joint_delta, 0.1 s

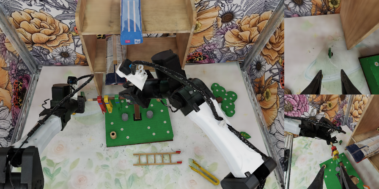R joints 36 109 122 -49 -30 -19, 365 57 355, 29 82 -50, 94 -34 0, 30. L joints -2 103 67 -9 2 4, 483 283 102, 70 -6 -71, -10 -99 -2, 35. Camera -8 14 926, 53 -2 -85, -2 -100 1

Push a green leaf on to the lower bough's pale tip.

R500500500500500500499 L509520525493515499501
